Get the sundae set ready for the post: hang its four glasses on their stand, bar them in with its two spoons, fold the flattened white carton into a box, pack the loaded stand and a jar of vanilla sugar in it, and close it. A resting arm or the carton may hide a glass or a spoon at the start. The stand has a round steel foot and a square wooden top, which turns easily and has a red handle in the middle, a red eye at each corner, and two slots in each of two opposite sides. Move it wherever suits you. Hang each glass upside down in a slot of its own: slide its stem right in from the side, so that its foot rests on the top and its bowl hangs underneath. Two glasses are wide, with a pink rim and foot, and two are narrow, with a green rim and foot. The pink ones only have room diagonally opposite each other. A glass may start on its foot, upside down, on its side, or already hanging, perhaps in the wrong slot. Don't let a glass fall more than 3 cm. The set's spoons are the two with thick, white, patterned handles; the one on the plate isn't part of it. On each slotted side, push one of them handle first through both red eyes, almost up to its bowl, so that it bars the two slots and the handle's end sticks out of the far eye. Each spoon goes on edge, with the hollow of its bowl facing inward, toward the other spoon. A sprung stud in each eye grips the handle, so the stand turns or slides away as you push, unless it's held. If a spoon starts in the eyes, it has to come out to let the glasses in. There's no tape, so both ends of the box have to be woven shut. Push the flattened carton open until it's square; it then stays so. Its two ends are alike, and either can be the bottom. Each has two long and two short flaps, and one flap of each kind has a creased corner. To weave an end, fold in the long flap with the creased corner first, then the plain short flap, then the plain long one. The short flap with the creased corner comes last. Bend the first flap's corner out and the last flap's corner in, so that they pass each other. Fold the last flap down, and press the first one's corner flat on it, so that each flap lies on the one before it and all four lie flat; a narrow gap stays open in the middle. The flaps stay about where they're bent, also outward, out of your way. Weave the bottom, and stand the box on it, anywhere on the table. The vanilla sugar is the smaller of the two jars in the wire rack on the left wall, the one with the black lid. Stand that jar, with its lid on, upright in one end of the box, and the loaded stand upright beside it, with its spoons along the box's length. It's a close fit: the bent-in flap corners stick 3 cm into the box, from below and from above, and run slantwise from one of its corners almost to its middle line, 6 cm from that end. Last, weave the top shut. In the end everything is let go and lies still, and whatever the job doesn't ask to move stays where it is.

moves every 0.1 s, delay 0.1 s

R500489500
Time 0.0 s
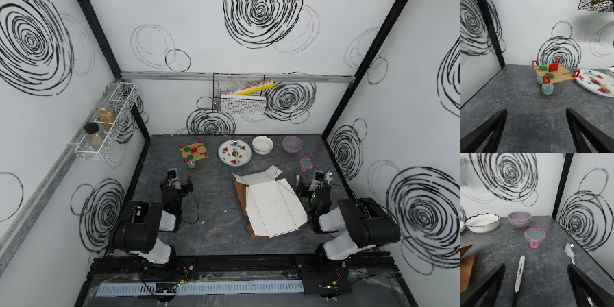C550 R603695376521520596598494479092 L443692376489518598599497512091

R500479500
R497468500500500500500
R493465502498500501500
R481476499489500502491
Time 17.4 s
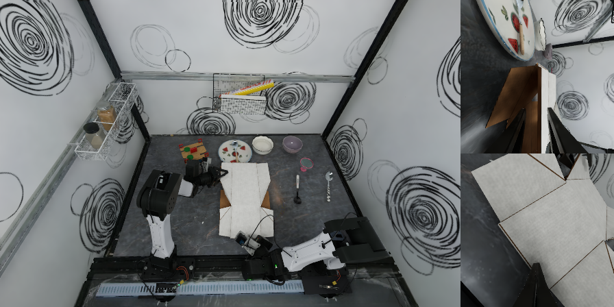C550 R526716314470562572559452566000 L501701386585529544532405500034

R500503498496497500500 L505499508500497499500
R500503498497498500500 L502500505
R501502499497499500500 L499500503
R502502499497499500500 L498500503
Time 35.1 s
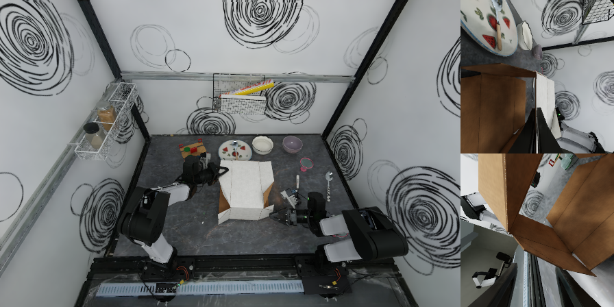C550 R546696329401512504513589544057 L502683379584528548531405500003

R500498512483507500500
R501498513481507500500
R501498515480507501500
R501498517480507501494
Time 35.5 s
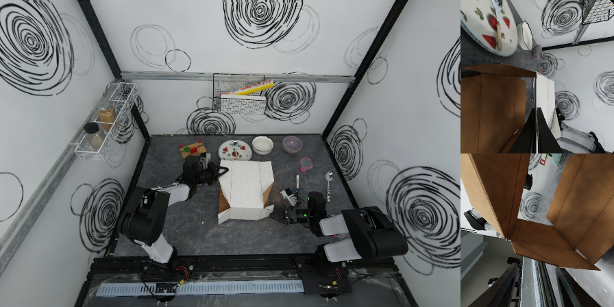C550 R546696329401512505513596523057 L502683379584528548531405500003

R501498519480507501494
R502499520481507501488
R502500520482507501491
R502503518486506500484
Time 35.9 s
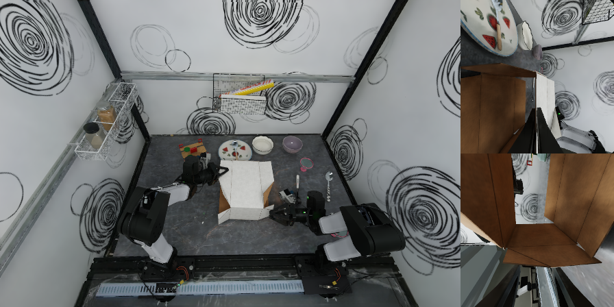C550 R546697331401512505512599498044 L502683379584528548531405500003

R501504516491505500488
R501501515497504500494
R501499514501504500500
R501496514504504500500
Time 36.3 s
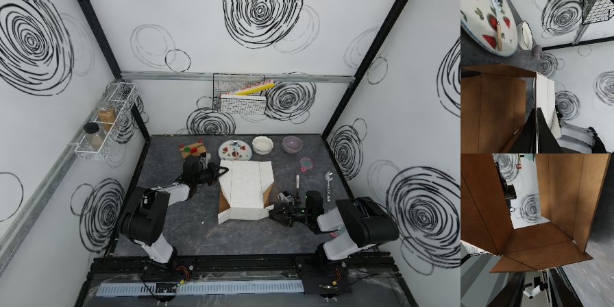C550 R546699332401512504511598485033 L502683379584528548531405500003

R501496513506503499500
R512495512506503499508
R523494511506503499508
R530493508505503499512
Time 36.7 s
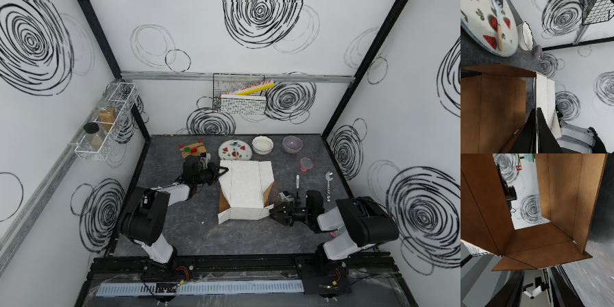C550 R549698334401512507511599487040 L502683379583528548532405501003

R530497499502501499508
R520503490 L501499498
R513503484496499501500 L501499498
R508499483497499501500
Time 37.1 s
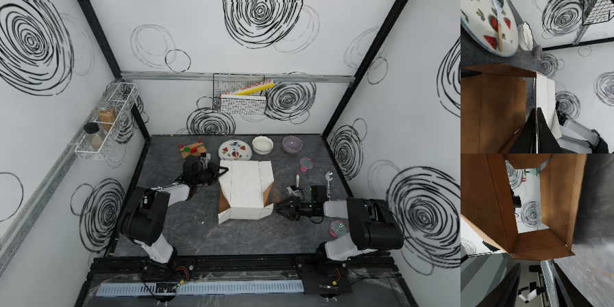C550 R555698338401514510513599490047 L502683379583528548531405501003

R503496485
R500496490
R500497496
R501497499
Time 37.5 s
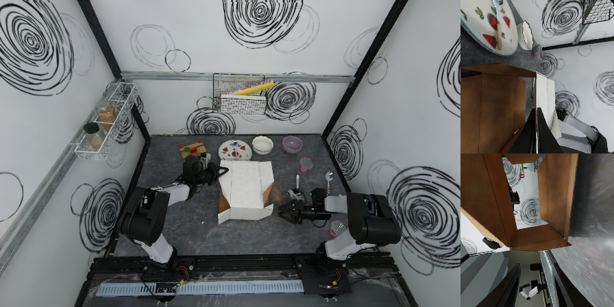C550 R556698334401514508513599489047 L502683378584528547531405501003

R501497500
R501497501
R501498502
hold
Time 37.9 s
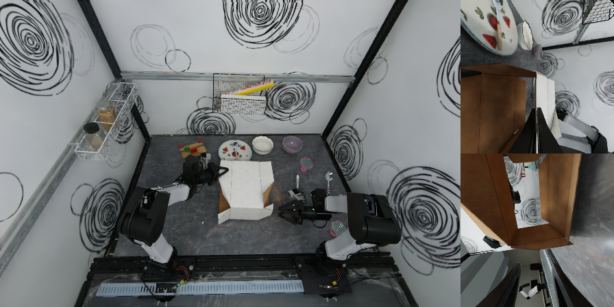C550 R556697334401513508512599490047 L502683378584528547531405501003

hold
hold
hold
hold
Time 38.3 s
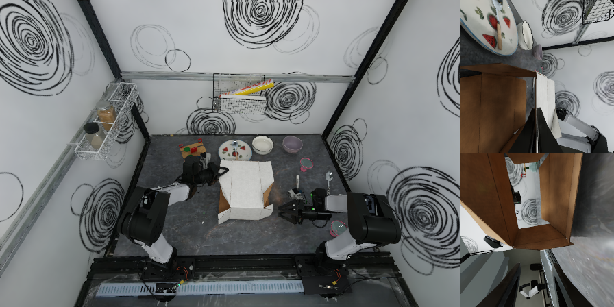C550 R556697334401513508512599490047 L502683378584528547531405501003

hold
R500499502507497499500
R501499503513495498500
R502498505522492496510
R502497501528489495510
